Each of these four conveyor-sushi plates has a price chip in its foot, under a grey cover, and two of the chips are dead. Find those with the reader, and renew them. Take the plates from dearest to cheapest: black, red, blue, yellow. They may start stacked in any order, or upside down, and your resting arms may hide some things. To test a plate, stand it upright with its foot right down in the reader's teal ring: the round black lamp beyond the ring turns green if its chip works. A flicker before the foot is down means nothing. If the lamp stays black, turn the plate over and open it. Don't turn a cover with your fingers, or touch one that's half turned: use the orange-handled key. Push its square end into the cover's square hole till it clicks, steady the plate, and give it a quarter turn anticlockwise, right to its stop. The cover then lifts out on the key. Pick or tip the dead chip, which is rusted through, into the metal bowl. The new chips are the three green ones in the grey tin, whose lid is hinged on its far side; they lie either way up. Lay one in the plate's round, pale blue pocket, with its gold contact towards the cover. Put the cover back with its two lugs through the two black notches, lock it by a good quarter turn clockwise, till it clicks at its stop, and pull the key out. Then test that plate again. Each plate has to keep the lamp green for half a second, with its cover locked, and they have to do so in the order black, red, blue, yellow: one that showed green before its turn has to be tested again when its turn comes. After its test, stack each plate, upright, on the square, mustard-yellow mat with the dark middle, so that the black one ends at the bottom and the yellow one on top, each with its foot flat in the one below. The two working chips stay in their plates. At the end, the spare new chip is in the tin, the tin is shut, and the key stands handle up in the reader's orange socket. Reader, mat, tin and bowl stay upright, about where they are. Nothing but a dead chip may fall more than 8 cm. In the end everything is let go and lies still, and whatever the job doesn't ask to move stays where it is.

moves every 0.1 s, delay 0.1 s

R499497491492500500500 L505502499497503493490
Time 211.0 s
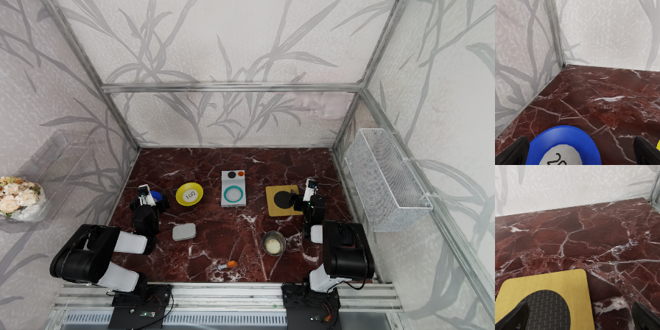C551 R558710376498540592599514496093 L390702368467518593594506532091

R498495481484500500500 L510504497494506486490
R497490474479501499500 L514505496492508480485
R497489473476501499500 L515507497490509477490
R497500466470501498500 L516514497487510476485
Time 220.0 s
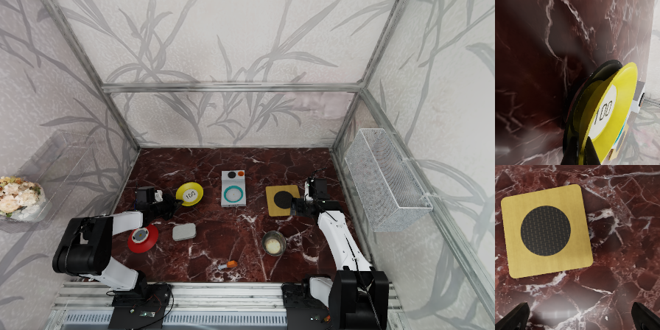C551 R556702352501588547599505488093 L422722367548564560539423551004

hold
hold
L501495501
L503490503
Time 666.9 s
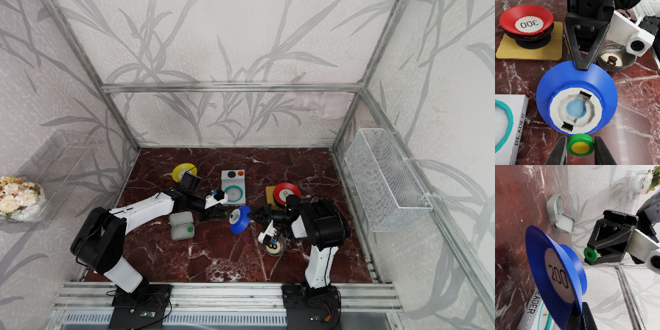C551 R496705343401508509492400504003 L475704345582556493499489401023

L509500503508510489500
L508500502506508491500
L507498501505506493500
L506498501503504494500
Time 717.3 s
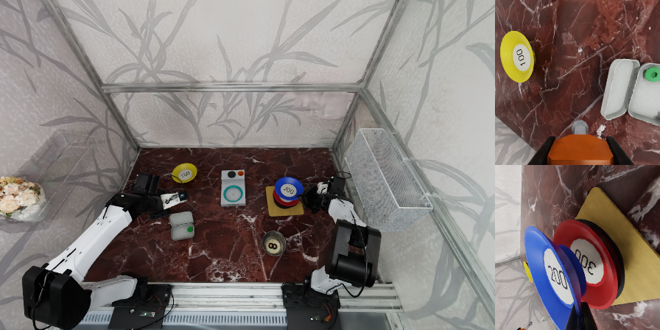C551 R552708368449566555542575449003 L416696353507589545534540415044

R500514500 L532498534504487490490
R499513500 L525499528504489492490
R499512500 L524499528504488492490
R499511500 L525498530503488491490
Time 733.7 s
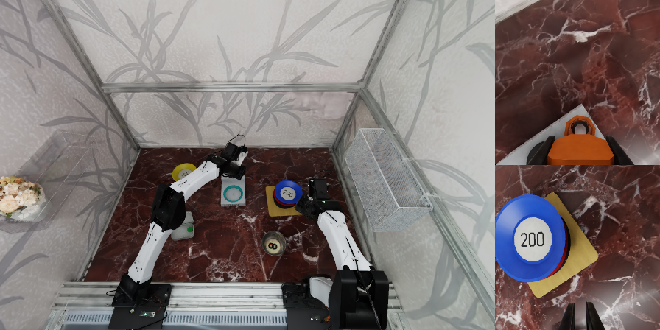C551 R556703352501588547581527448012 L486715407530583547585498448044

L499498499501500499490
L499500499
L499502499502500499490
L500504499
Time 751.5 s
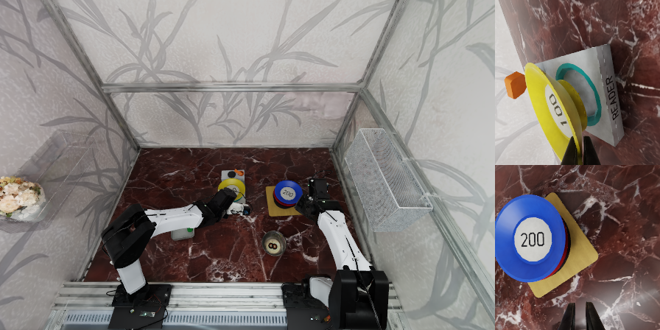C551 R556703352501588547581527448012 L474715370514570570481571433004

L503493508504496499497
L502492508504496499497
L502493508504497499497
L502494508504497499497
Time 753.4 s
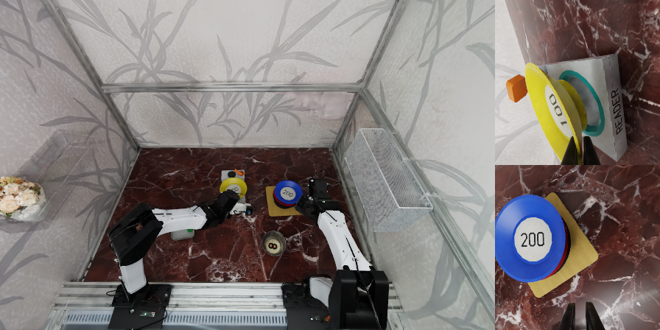C551 R556703352501588547581527448012 L476716371513566574484575435004

L496514497
L496515497
L496515497
L496515497
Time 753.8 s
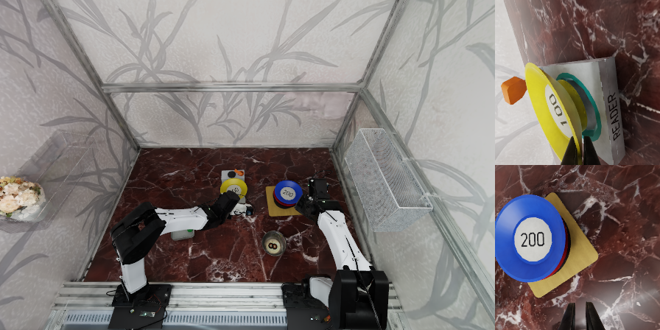C551 R556703352501588547581527448012 L476718372513566574485575436004

L495512496
L495510496
L495509497498500501514
L495508498498500500505
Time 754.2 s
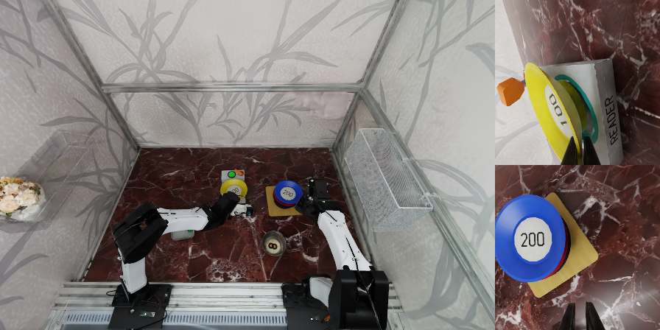C551 R556703352501588547581527448012 L476719372514566574485575436005

L495507499498500499508
L495508498
L496509497497501500500
L495510496496501500500
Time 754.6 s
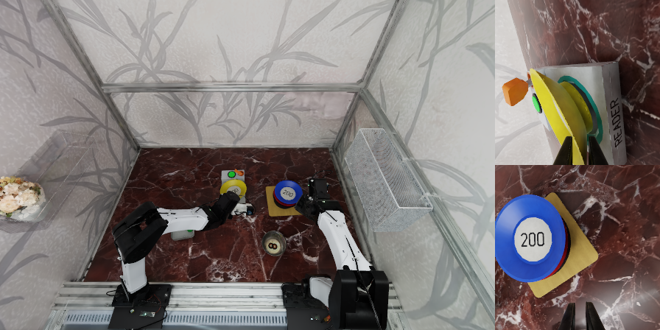C551 R556703352501588547581527448012 L477718372515565575487576437013

L495510496496501500500
L495510496496501501500
L494510496497501501500
L494510497497501501500
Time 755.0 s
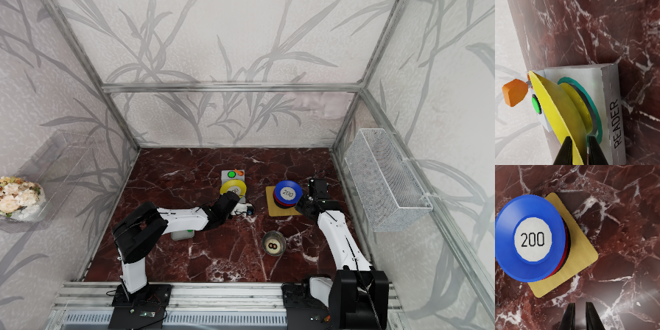C551 R556703352501588547581527448012 L477720372515566574487576436013

L495508497
L498503499
L499502498
L499502498
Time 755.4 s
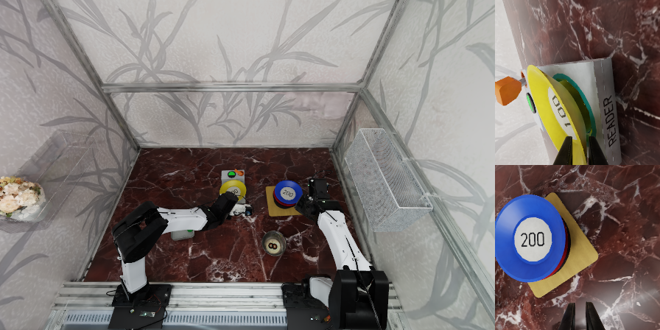C551 R556703352501588547581527448012 L476720372515566573487575435013

L499502498
hold
hold
L498501499500500501494
L497501498500500501494
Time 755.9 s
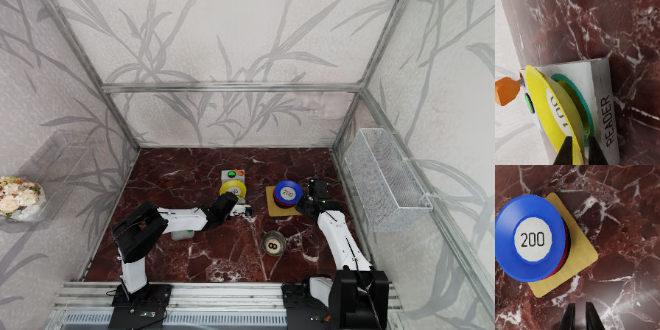C551 R556703352501588547581527448012 L476721371515567573486575435007

L498501498500500501490
L499500499500500501494
hold
hold
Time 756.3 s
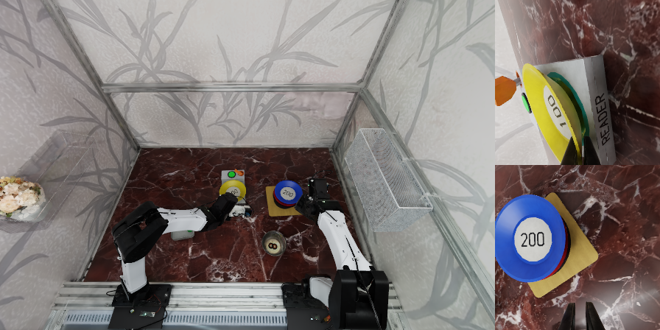C551 R556703352501588547581527448012 L475722371515567573486574435004

L500498500
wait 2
L501493503
L502488507
L502482507
L502477507
L502471504
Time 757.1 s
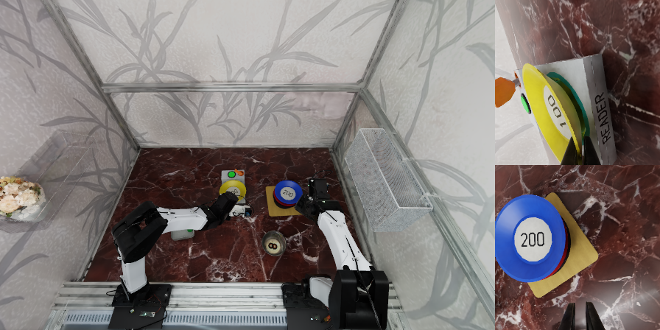C551 R556703352501588547581527448012 L475721371514569571484572433004

L501464502502499497497
L501466502503499497497
L503470504504499496497
L504477505504499496497
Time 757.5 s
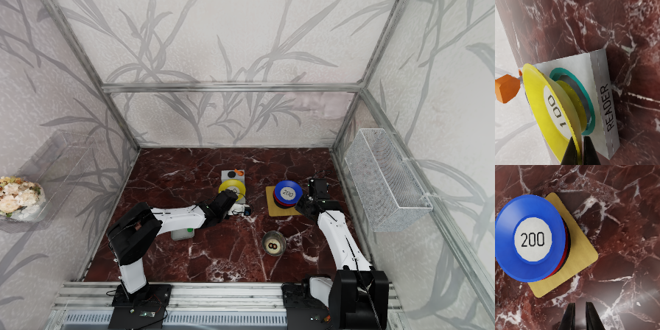C551 R556703352501588547581527448012 L474718370513570570483571432004

L505479506504499496497
L506478507505499496497
L506478508505499495497
L506478508505499495497
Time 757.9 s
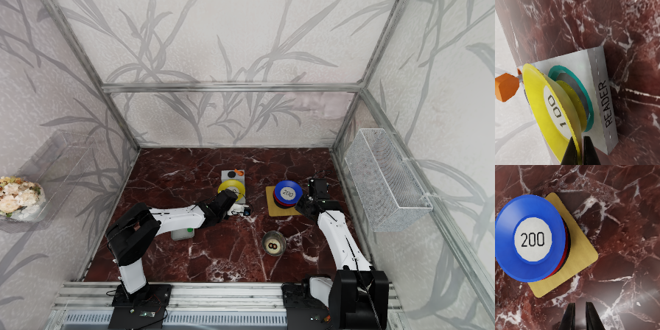C551 R556703352501588547581527448012 L474716370514570570483572432004

L505482506504499496497
L503489504503499498497
L501497502
hold
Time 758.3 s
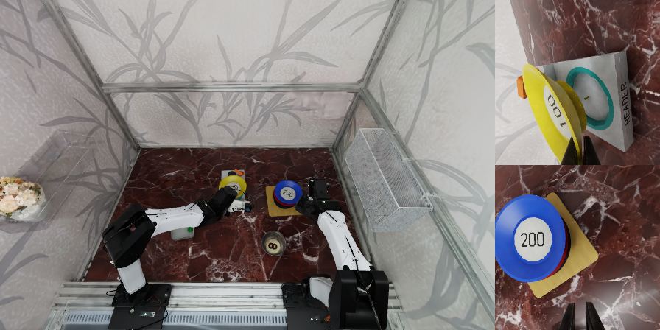C551 R556703352501588547581527448012 L475712372515567572485574434004

hold
L500502500
L500502500
L500502500
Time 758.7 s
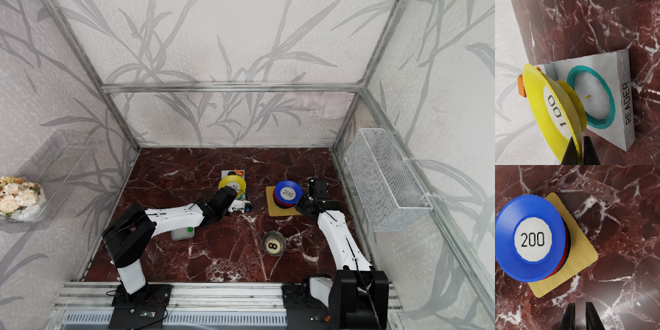C551 R556703352501588547581527448012 L475712372515567573485574435004

L500502500
L500503500
L500503500
L500503500
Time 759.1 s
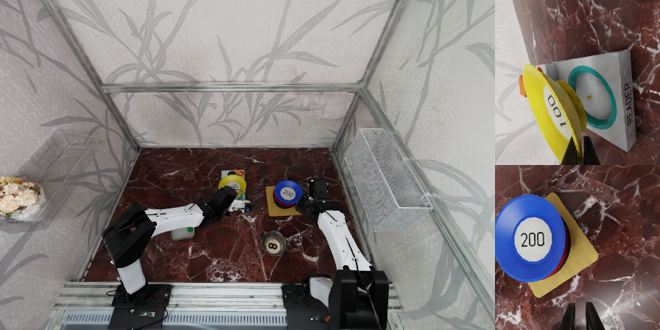C551 R556703352501588547581527448012 L475712372515567573486575435004

L499503499
L499503499
L499503499
L499503499
L500503499
L500503499
L499507499
L499510498499500502497
L499513497
L498517496498500504497
L498519495498500504497
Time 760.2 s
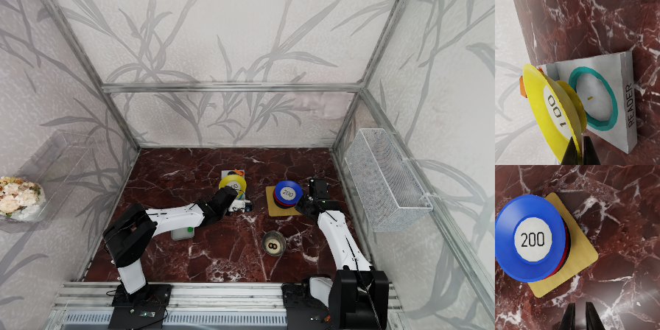C551 R556703352501588547581527448012 L475713372514567573486574435004

L498519494498500504497
L499515495498500503497
L498511496498500502497
L498510497
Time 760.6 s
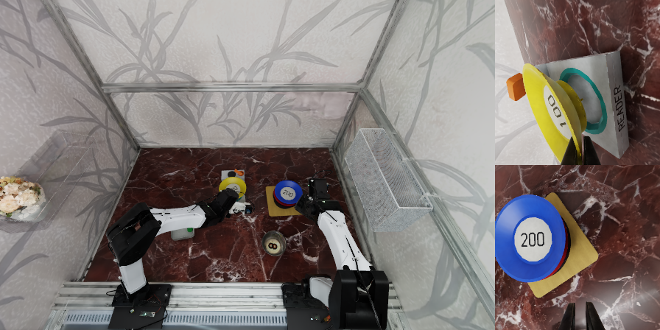C551 R556703352501588547581527448012 L475716372513568572484574434004

L498512497
L498514497
L498516497
L498516497
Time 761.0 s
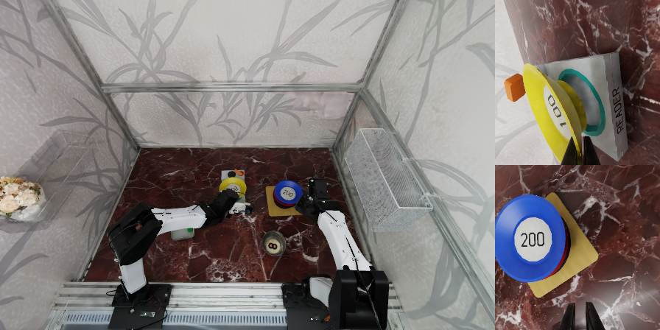C551 R556703352501588547581527448012 L475717372513568572484573434004

L498515497
L498515498
L498515498
L498513498
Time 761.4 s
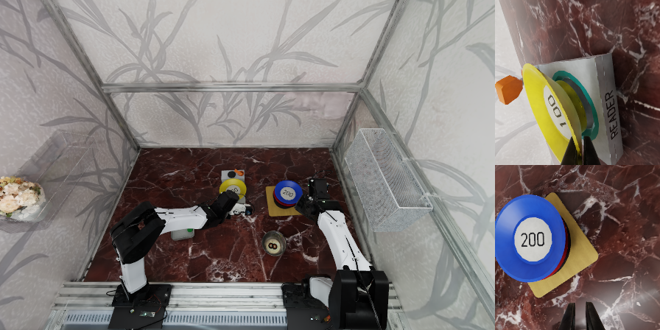C551 R556703352501588547581527448012 L475719372513568572484573434004

L498511497
L498508498499500501514
L498506499500500500505
L497506499500500499508
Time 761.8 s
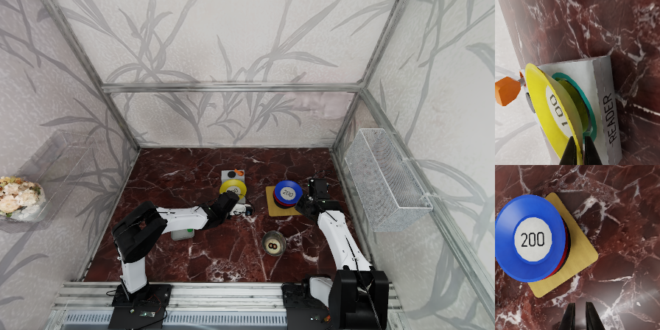C551 R556703352501588547581527448012 L476719372514566573486575435010

L497507498499500499500
L497508497
L498507496
L497508496
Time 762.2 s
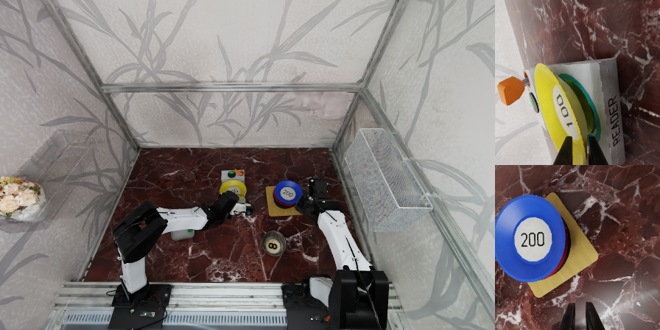C551 R556703352501588547581527448012 L476719372515566574487575436013

L497508496
L497508496
L497507496
L498506497
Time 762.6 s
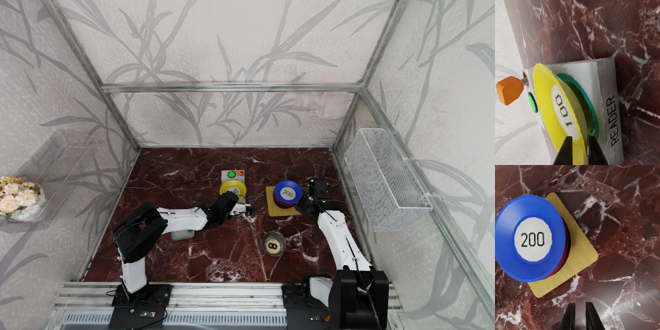C551 R556703352501588547581527448012 L476720372515566574486575435013

L499504498
L499503499
L499503499
L498503499
L498503499
L498503499
L498503499
L498503499
L498502499
L499502499
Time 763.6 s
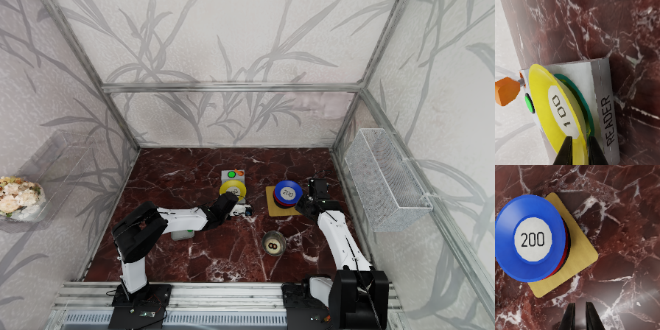C551 R556703352501588547581527448012 L476721372515567573486574435013

L499502499
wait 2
L499498498
L499494496
R487501503502501503505 L499489492
R475503505504502506505 L499483489
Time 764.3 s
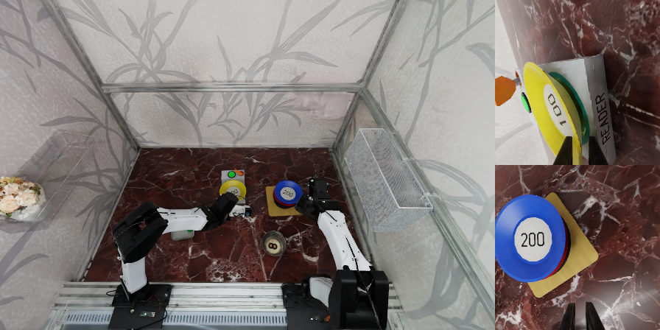C551 R555703352500588547581527448014 L475722371513568572485573433013

R462504508505503510511 L500477488
R459506509506506512509 L500473488503501498500
R460506510506508513505 L501473487503501498500
R460507512506508513500 L501473488503500498500
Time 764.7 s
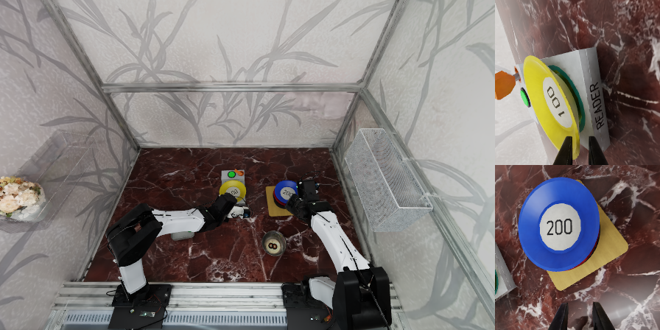C551 R541703354491585552578538451024 L473719367514569571485572433013

R460508513505509513500 L501472489503500498500
R459508514505509514500 L500470489503500498500
R459507514504509514500 L492476488499498500510
R459506514504508515500 L485481487496497501510
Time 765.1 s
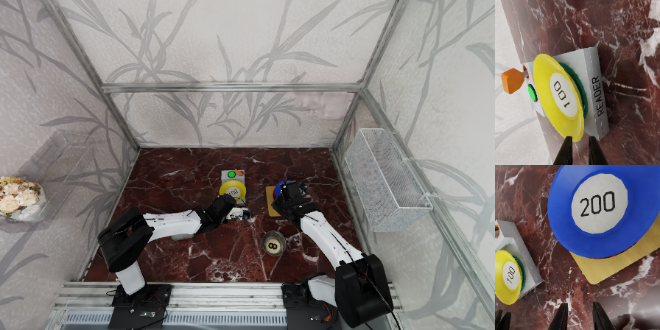C551 R527705356482581555570550449024 L473714364514569571485572432017

R459505514504508515500 L479486487493496502506
R458505514504508516500 L475487485490496502511
R458505514503507517500 L471488485488495502511
R460505514502507516500 L471488485487494502506
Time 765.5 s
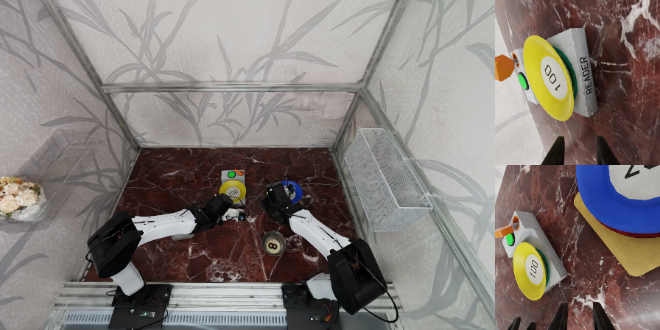C551 R511708360472577558559561447024 L464714359507578563486563424032

R460504514502506517500 L471488484486494502511
R456502515501505518500 L471487483486494501510
R458498515502504518500 L473485484487495500505
R459495515502503517500 L469485482486494499510
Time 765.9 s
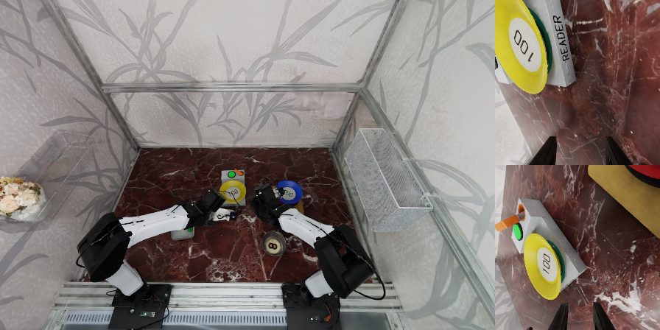C551 R500712362464573558548568444024 L453714355499586550490550414044

R461492514503503517500 L466485480484493498510
R470491512503502513500 L474485484487495498506
R480492509502501509500 L473485482486495498510
R489492508502501506500 L472486480485495497510
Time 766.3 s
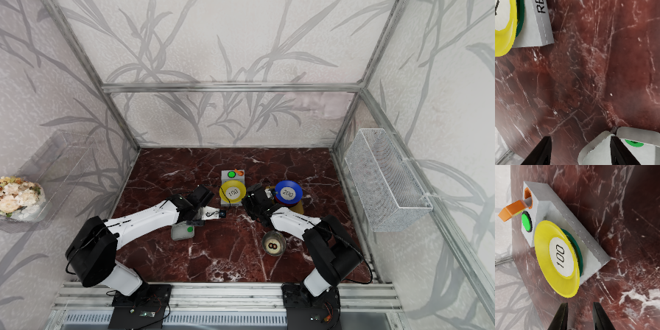C551 R493711364459569559540572444024 L444713351495592538496538407056

R492494506502500504500 L474487482487495497505
R494496505501500503500 L473486481486494496509
R494498504 L475486480485494495509
R495498503 L482486485488496496505
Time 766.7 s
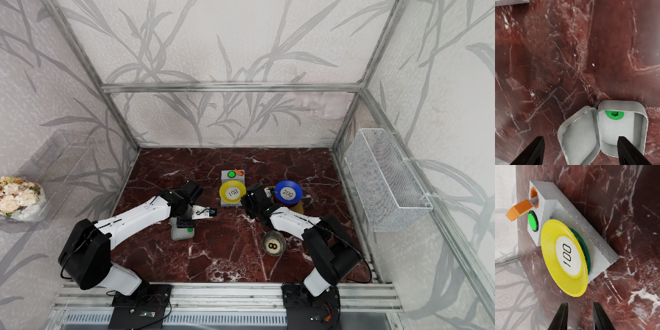C551 R492710365457568560538574444024 L433713346494597523507523403069

R496498503 L484486485489497496500
R497499502 L486487485489498495500
R498499501 L484488486490497495500
L487487488492498496500
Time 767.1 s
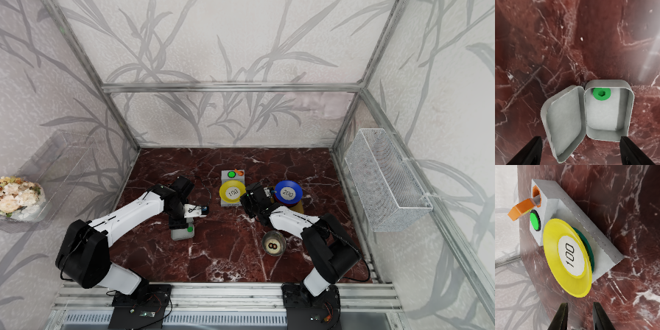C551 R491710366457567560537574444024 L426713343495599510516511402069

L492487488493500496500
L495487490494501496500
L494487492495501496500
L495488493496501497500
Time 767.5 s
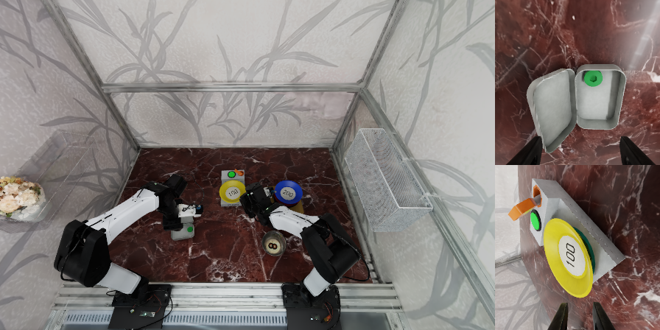C551 R491710366456567560537574444024 L422713340497600502520503402069

L495488493496501497500
L495489493496501497500
L496489494497501497500
L499490495498501498500
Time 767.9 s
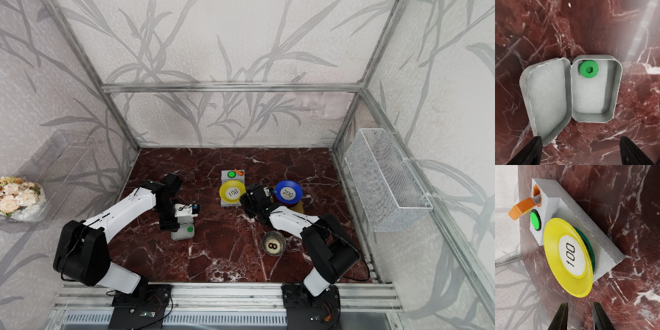C551 R491710366456567560537574444024 L420712339498600498522499402069

L502490496499502498500
L503490497500503498500
L503490498500503498500
L502490498500503498500
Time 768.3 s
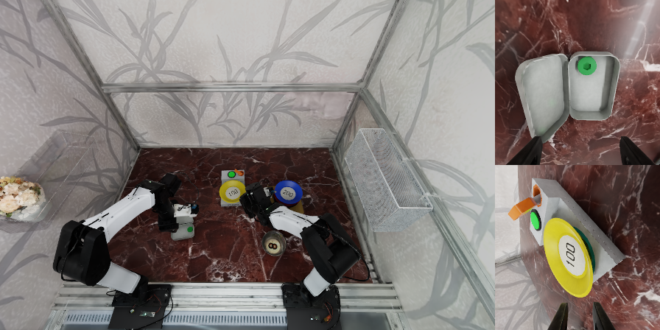C551 R491710366456567560537574444024 L419712339498600497522498402069

L502490499
L501493499
L501495499
L500498499
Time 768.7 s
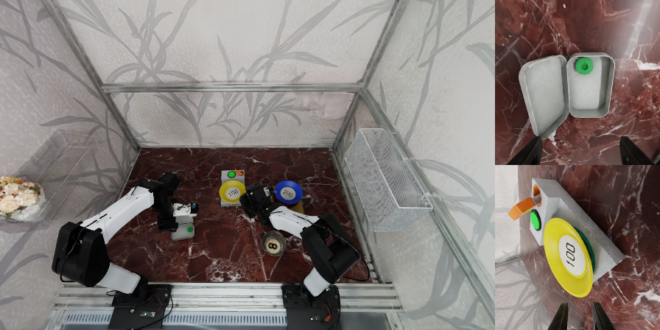C551 R491710366456567560537574444024 L420710338500600497520498402069

hold
hold
hold
R498506502500500500490
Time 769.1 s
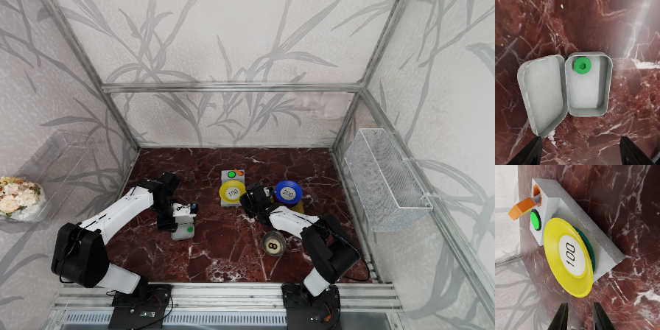C551 R491710366456567560537574444024 L420710338500600497520497402069

R497511503501500500490
R497512503500500500494
R497514504
R498513504
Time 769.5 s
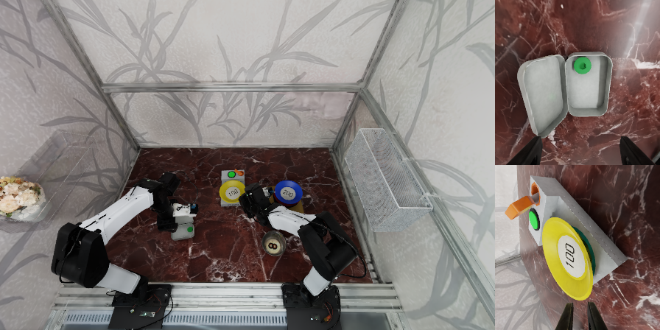C551 R490712366456567560537575445015 L420710338500600497520497402069

R498513504
R498510503
R498509504
R497509505
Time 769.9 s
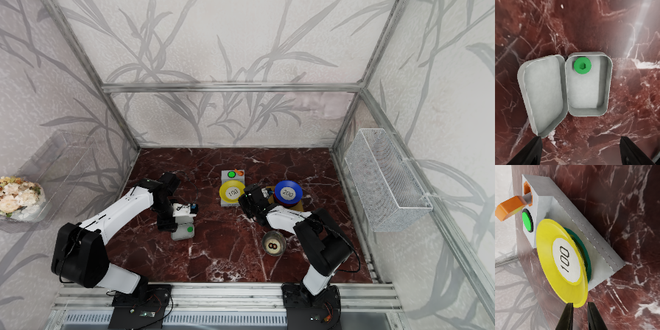C551 R489715367456567560537574444015 L420710338500600497520497402069

R497510505
R498508504
R498504503
R499502503
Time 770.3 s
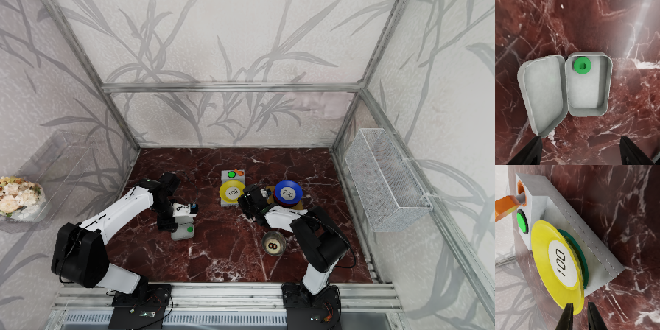C551 R489717368456567560537574444015 L420710338500600497520497402069

R499502502
R500503502
R500504501
R500503501
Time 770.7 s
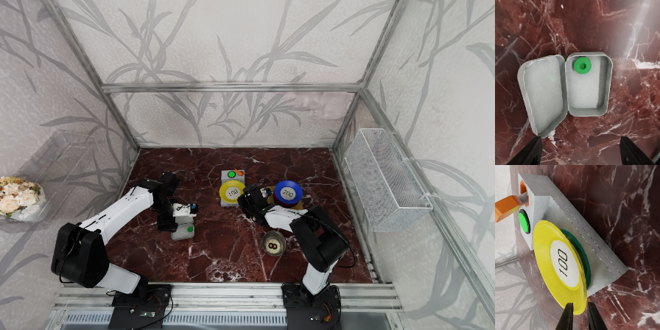C551 R489717368456567560537574444015 L420710338500600497520497402069

R500502501
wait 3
R499501502
R498503503
R498504504
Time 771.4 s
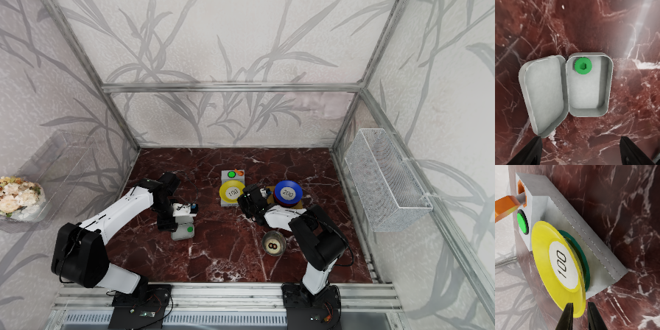C551 R488717369456567560537574444015 L420710338500600498520498402069

R497505505
R497505505
R496505506
R496505506
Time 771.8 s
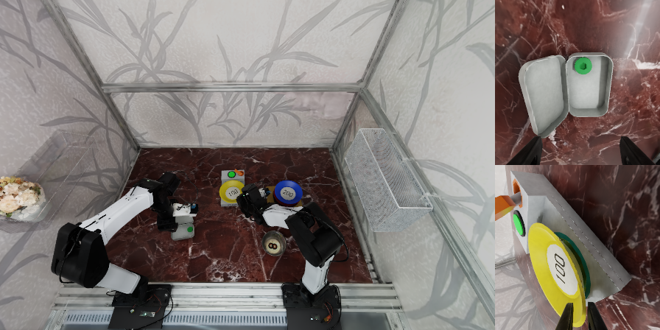C551 R487719370456567560537574444015 L420710338500600498520498402069

R496505506
R498503504
R499501502
hold
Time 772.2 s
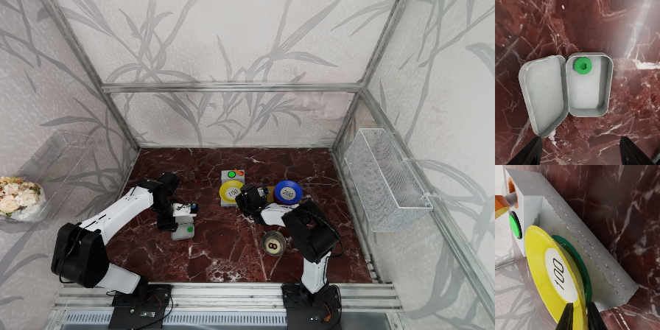C551 R486721372456567560537574444015 L420710338500600498520498402069

hold
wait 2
R501501500501500500492
R501502500501500500492
R501502500500500500490
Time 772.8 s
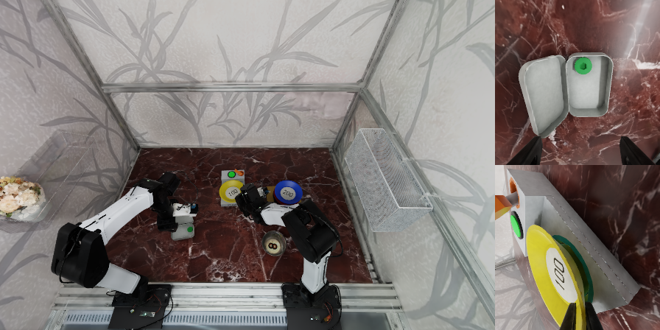C551 R486721372456567560537575444005 L420710338500600498520498402069

R501502499500500500495
hold
hold
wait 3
R499496502
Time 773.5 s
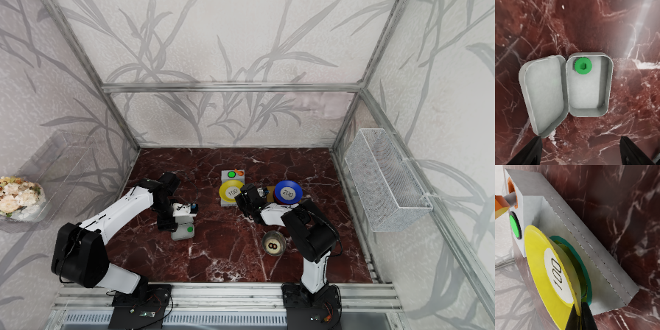C551 R486721372456567560537574444004 L420710338500600498520498402069

R497491505
R497486505
R496481506
R497474505
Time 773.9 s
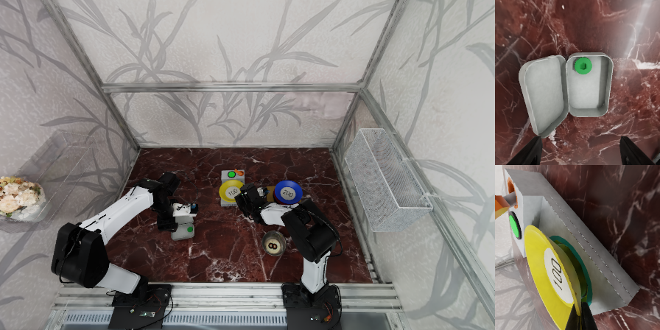C551 R486721372457568559537574444004 L420710338500600498520498402069

R498468503
R499460502
R500454501503500502497
R500461502503500502497
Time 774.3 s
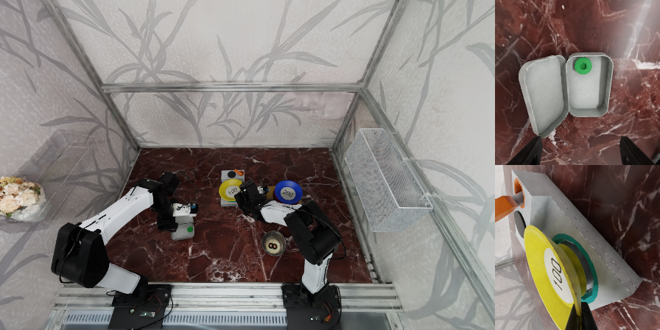C551 R486716372457569559538573443004 L420710338500600498520498402069

R499471502
R500482501
R500485501
R499484502
